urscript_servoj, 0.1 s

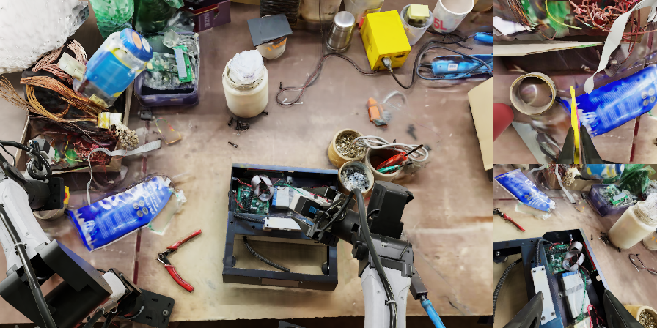R joints 2 70 52 -40 -51 -73, 273 -91 198, 32 79 -53, 93 -16 32, 58. L joints 58 81 61 -62 13 39, 171 438 124, 27 2 -96, 31 -95 7, 4. Camera 19 -42 1019, 35 10 -93, 27 -96 0
servoj([0.0278, 1.2263, 0.9082, -0.6932, -0.8837, -1.2676]) # right
rq_move(95) # right
servoj([1.0194, 1.4054, 1.0704, -1.0768, 0.2302, 0.6768]) # left
rq_move(243) # left

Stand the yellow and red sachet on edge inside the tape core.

servoj([0.0185, 1.2358, 0.9346, -0.7076, -0.8889, -1.2756]) # right
rq_move(93) # right
servoj([1.0463, 1.4523, 1.1124, -1.0469, 0.1287, 0.6924]) # left
rq_move(255) # left
